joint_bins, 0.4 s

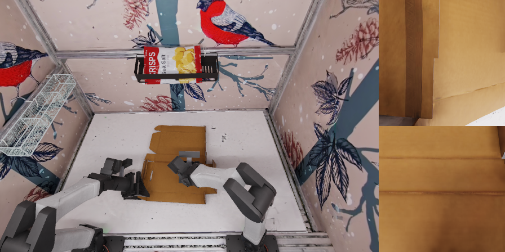R joints 50 102 57 -20 29 46, 279 -61 15, 61 -3 -79, -5 -100 0, 41. L joints -14 74 31 -22 34 -24, 183 145 41, 20 -63 -75, -3 -77 64, 54. Camera -127 -76 887, 65 1 -76, 0 -100 -2

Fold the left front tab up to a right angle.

128 128 128 128 128 128 144 121 128 130 130 125 121 185
